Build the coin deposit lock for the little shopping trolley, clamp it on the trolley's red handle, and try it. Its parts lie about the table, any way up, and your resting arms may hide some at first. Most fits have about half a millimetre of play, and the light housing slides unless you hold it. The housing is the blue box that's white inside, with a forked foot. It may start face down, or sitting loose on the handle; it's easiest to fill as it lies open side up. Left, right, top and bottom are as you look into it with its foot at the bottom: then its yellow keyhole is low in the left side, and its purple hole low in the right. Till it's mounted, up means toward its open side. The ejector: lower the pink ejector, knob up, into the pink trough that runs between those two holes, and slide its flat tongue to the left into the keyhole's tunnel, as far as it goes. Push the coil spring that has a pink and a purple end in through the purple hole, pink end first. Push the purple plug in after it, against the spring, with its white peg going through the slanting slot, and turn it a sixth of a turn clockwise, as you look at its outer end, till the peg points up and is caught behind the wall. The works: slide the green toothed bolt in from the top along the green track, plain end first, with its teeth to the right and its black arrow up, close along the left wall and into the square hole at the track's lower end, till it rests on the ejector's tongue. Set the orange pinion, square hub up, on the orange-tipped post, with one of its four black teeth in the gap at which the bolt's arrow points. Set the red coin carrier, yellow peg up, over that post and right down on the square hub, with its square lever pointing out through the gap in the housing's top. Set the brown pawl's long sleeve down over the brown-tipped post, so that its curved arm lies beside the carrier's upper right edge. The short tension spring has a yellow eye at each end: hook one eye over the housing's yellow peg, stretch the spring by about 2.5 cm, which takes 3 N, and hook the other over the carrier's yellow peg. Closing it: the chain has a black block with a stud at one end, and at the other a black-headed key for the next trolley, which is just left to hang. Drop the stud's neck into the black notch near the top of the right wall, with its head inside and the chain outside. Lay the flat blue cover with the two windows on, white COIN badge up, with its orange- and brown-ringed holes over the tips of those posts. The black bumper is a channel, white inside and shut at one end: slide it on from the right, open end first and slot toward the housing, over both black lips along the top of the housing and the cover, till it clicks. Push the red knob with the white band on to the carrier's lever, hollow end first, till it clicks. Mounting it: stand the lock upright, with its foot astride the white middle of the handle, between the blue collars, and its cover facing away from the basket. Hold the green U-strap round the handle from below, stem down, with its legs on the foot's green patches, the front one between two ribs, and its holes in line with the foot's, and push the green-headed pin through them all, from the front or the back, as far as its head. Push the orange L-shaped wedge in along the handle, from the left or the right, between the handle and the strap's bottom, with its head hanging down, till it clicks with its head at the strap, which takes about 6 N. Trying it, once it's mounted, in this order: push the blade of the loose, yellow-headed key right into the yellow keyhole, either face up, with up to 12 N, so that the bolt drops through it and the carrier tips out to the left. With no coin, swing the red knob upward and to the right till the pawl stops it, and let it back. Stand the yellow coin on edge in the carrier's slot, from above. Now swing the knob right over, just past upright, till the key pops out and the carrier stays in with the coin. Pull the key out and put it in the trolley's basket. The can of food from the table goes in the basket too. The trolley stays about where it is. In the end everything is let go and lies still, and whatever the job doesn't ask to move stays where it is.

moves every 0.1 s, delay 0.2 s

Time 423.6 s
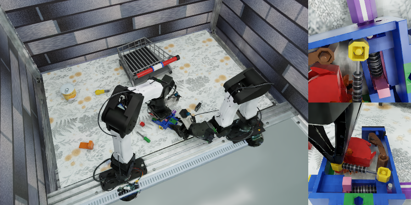C554 R520731388423532555559500581048 L506729390507600503562498422000

hold
R499500500500500500518
R499500500500500500518
R499499500500500500514
R499497500
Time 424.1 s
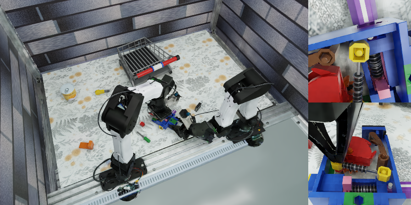C554 R520731388423533555558499581065 L506729391508600503562498422000

R499496501
R498496501
R498496501
R499496500
R499496500
R499497500
R499497501
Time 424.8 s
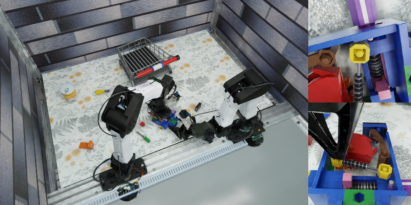C554 R520732388423533555558499582065 L506729391508600504562498422000

R499498501
hold
hold
hold
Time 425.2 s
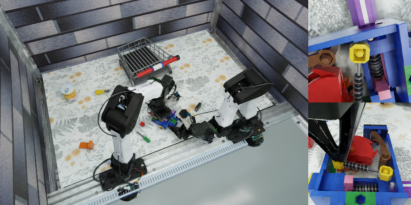C554 R520731387423533555558501582065 L506729391508600504562498422000

hold
R512495492 L500490500
R523490484 L500481500
R524491485 L500479500
R519494493503499492500 L494469494498499497500
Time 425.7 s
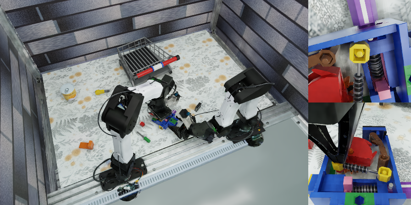C554 R522729385422532554557502582065 L506728391508600503562498422000

R513498502507498484500 L488463486495497495500
R510500503507497484500 L487468484494498495500
R505501501507494481500 L485477483491497491500
R504506500507491476500 L483488482488496486500
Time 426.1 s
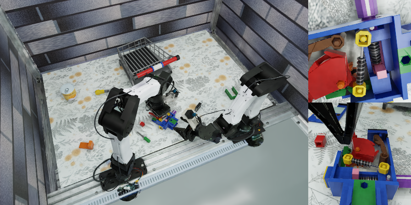C554 R525723382422533553556499583065 L503720390512599503565495424000

R503507499508488472500 L480495484487494482500
R503505497507486471500 L482499484487495479500
R505508497506484470500 L488500488489496477500
R508510497506483469500 L492500492492496475500
